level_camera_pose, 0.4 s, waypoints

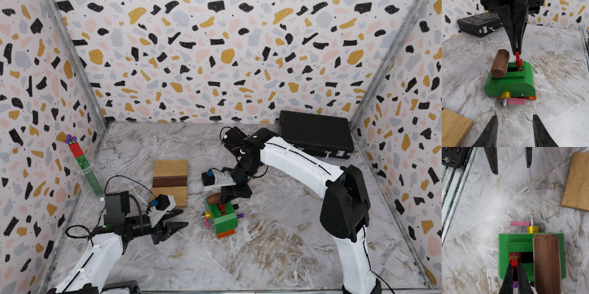R 27 706 407, -45 84 -29, -33 15 93, 5. L -96 725 356, 87 32 38, 41 -3 -91, 39. Camera 848, 2 75 66, 100 -3 0
R507676352455584471467515593005 L476681339587532538541497409039

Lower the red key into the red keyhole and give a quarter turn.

R507678352455584471468515593000 L476681339587532538541497409040
